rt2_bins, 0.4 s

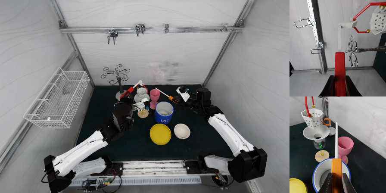R 350 -141 280, 61 69 -39, 77 -64 7, 18. L 294 150 395, 100 1 -4, -4 4 -100, 18. Camera -131 64 888, 64 -1 -77, -2 -100 0

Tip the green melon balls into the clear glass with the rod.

0 145 119 173 132 90 104 255 122 100 132 132 131 98 255
